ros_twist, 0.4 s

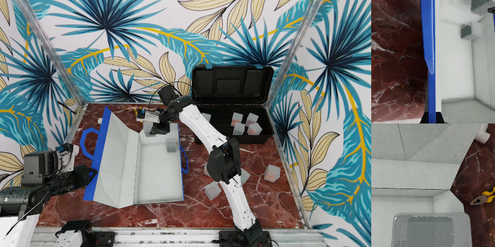R 414 75 191, 10 65 -76, 98 5 17, 50. L 177 248 245, 60 -34 -73, 7 -88 47, 5. Camera -111 -66 884, 62 -1 -78, 0 -100 1

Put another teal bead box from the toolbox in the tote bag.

right_twist: {linear: {x: -0.008, y: 0.020, z: -0.059}, angular: {x: -0.05, y: 0.06, z: 0.03}}
right_gripper: {position: 0.039}
left_twist: {linear: {x: 0.000, y: 0.000, z: 0.000}, angular: {x: 0.00, y: 0.00, z: 0.00}}
left_gripper: {position: 0.000}
